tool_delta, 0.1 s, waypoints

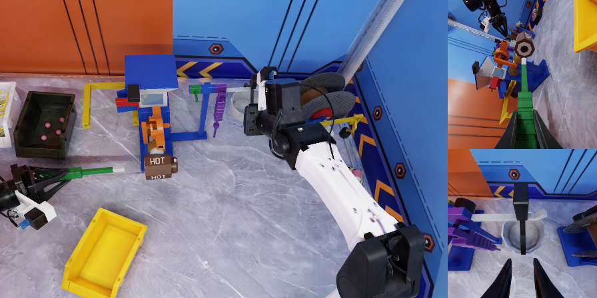R 166 640 491, -14 66 74, 99 3 16, 29. L -265 725 331, 86 12 51, 8 93 -35, 20. Camera 847, 12 85 51, 99 -14 0

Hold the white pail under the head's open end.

R496500516500499499499 L500500500500501500486
